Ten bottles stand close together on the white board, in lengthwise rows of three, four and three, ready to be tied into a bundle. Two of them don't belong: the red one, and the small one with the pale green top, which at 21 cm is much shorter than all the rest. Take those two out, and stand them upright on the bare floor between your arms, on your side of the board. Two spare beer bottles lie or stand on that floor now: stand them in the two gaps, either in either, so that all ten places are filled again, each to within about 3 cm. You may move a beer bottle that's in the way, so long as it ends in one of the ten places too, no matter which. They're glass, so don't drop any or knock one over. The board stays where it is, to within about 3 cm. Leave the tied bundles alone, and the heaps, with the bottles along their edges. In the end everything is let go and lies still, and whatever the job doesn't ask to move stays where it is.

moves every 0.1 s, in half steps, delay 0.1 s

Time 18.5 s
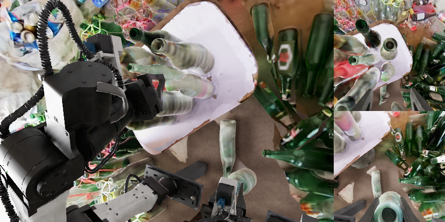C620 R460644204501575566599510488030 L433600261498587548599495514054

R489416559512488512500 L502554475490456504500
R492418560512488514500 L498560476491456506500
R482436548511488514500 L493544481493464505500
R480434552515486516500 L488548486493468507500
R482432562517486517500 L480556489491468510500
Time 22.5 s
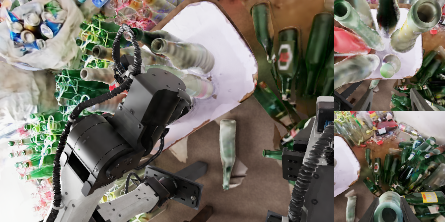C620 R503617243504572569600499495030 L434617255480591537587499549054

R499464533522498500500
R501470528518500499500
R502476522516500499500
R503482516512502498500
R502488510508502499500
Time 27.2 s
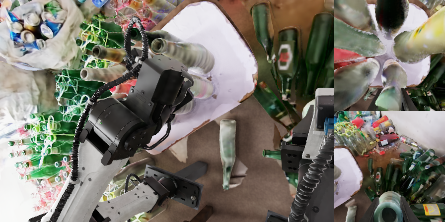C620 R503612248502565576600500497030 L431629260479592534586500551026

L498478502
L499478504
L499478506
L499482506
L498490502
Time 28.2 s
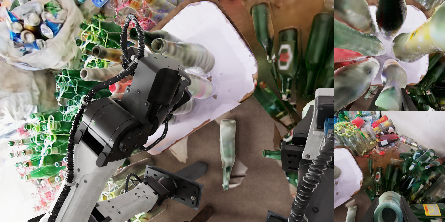C620 R503612248502564576600500497030 L431627260479592534586500551026

hold
hold
hold
hold
hold
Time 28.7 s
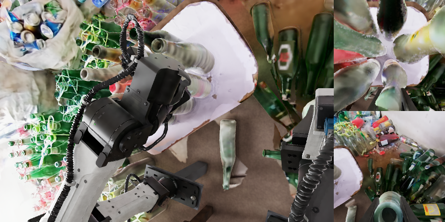C620 R503612248502564576600500497030 L431626260478591535586501551026

hold
L512486484498502498490
L523472466493506497490
L540460449495508495490
L554458436496512490490
L553466430496512490490
L541472418498512490490
L532470410500512490490
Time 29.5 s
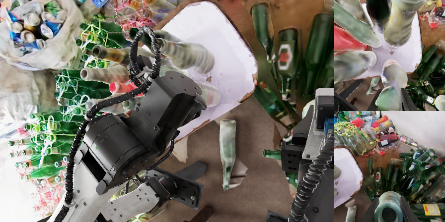C620 R503612248502564576600500497030 L440621253482592536590500543026

L526470400503514491490
L517490396499514496490
L507510397496514503490
L502522402497514507490
L497530407497514509490
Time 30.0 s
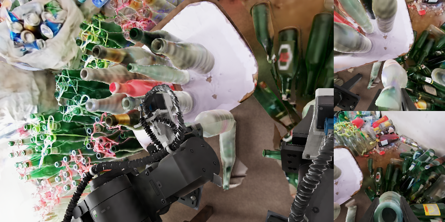C620 R503612248502564576600500497030 L448617235491591540595496529026

L493532410499514506490
L489538413499512508490
L486526439501506506490
L489530443501506506490
L488536439501508506490
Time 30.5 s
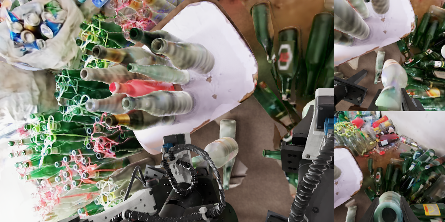C620 R503612248502564576600500497030 L450624218493592540599501516026

L488544425499512508490
L490534441499508504490
L493538448498506500490
L497546446500506498490
L499556433498512498490
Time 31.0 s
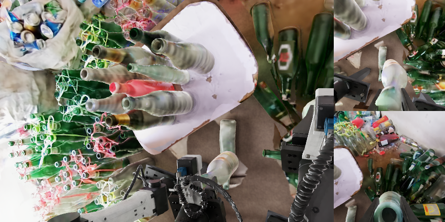C620 R503612248502564576600500497030 L451632206493591541600505505026

L499546447498508498490
L500548451497506496490
L502554449497508496490
L502568437498512498490
L500554449496510499490
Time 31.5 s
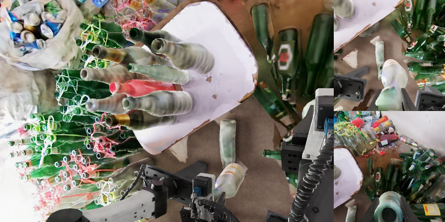C620 R503612248502564576600500497030 L453640196498591541600505495026

L500558451496508499490
L502566449496508499490
L498580440496512503490
L496566452496510503490
L498566454496508503490
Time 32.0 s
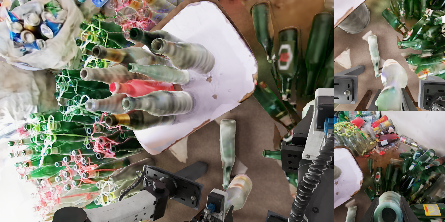C620 R503612248502564576600500497030 L455651185505591541599502483026

L498570450496510501490
L496582442498514502490
L490568455498510502490
L493566457498508502490
L493570457498508500490
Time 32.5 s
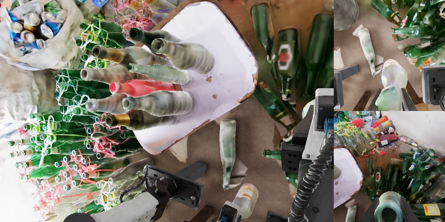C620 R503612248502564576600500497030 L457662175511591540596501473026

L489582449498512502490
L486568464498508502490
L490568465498508500490
L492572465498508498490
L491586459498510500490
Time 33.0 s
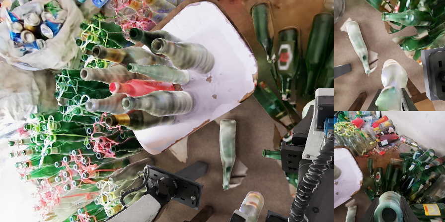C620 R503612248502564576600500497030 L458674166516591538594498465026

L487570472500506502490
L488564480498504500490
L490560488
L485562492500502502490
L481558497
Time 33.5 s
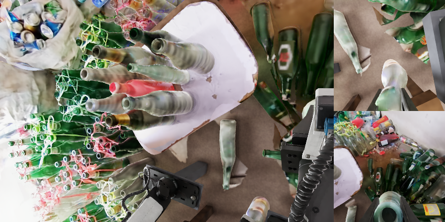C620 R503612248502564576600500497030 L460686159520591536591496459026

L480548499
L479538506503500506490
L474534512503500508490
L469530519506500509490
L465530522506500511490
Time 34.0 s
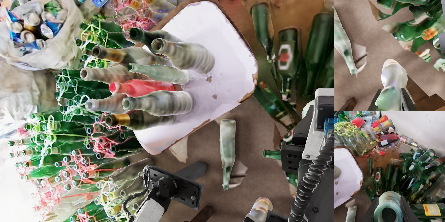C620 R503612248502564576600500497030 L460692157522591535591494458026

L465530522508500511490
L465530522508500511490
L467526520506500511490
L467520520506500511490
L469514519506500509490
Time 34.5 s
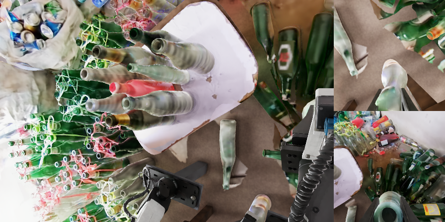C620 R503612248502564576600500497030 L459695158521591536591496458026

L469514519506500511490
L467514520506500511490
L467512520506500511490
L470510517506500509490
L480506512503500508490
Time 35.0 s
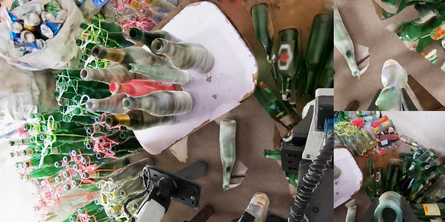C620 R503612248502564576600500497030 L458696159520591537591497458026

L488504504
L492502503
L492500501
L492500501
L494500503
L494500503
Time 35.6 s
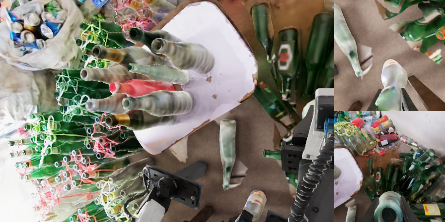C620 R503612248502564576600500497030 L456697160518591537591500458026

L496500503
hold
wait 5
L504502497
L505506495500498498490
L505508495
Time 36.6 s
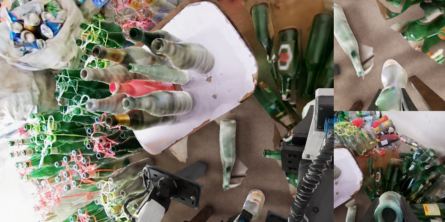C620 R503612248502564576600500497030 L455697160517591538591501458026

L505510495
L509510492
L511510492497502494490
L512508490495502495490
L514508489495502495490
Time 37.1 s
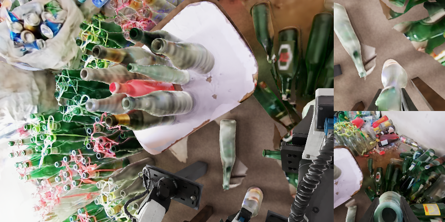C620 R503612248502564576600500497030 L454698161515591539591503459026

L512508490495502495529
L514508489495502495529
L512508490495502495524
L512508490495502495500
L511506492
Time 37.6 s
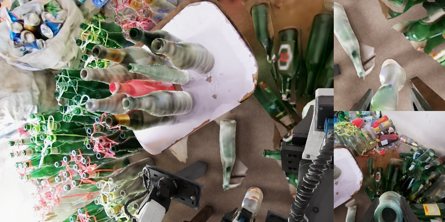C620 R503612248502564576600500497030 L455699161516591538591501459053

L507504495
L488476498505502503500
L468450501510502511500
L460414501510500512500
L465382498508496509500
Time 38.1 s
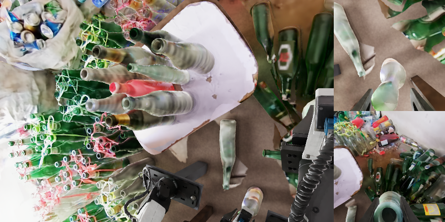C620 R503612248502564576600500497030 L453697160516591539590503457053

L476360512505488503500
L471354533505484505500
L463364569508478509500
L461372592508476511500
L459384608508472511500
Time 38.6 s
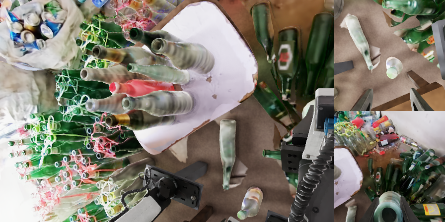C620 R503612248502564576600500497030 L452674163515591539593501462053

L458388610508476511500
L458392610510480512500
L455394609510484512500
L453394609512486510500
L449394608512488510500
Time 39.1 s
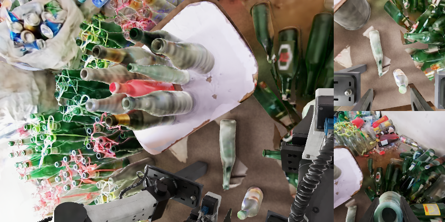C620 R503612248502564576600500497030 L447656183505590542598503483053

L447392606512488508500
L444394603512488508500
L442394601511488506500
L439394597511488506500
L438392593513490506500
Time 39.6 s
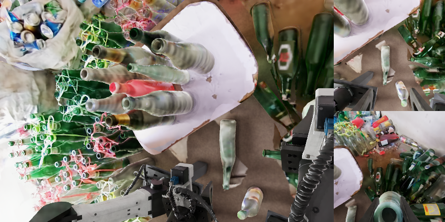C620 R503612248502564576600500497030 L439637206497589546600503502053

L438392589513490504500
L436394590515490504500
L436394588514490502500
L436394590516490501500
L438394589518490499500
